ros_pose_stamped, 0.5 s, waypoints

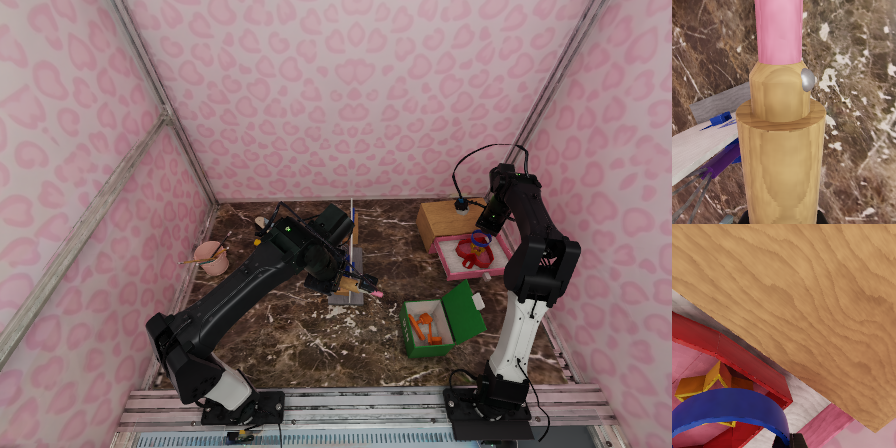R 456 -415 139, 16 -15 -98, 76 -62 22, 3. L 226 65 255, 20 -27 -94, -88 38 -30, 27. Camera -114 59 873, 64 1 -77, -1 -100 -2
right_pose: {position: {x: 0.4559, y: -0.4154, z: 0.1385}, orientation: {x: 0.899, y: 0.425, z: 0.039, w: 0.101}}
right_gripper: {position: 0.0030}
left_pose: {position: {x: 0.2262, y: 0.0647, z: 0.2548}, orientation: {x: -0.531, y: 0.830, z: -0.170, w: 0.013}}
left_gripper: {position: 0.0272}

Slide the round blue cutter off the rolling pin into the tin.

right_pose: {position: {x: 0.4479, y: -0.4173, z: 0.1325}, orientation: {x: 0.899, y: 0.429, z: 0.019, w: 0.085}}
right_gripper: {position: 0.0000}
left_pose: {position: {x: 0.2263, y: 0.0653, z: 0.2541}, orientation: {x: -0.532, y: 0.829, z: -0.171, w: 0.014}}
left_gripper: {position: 0.0174}
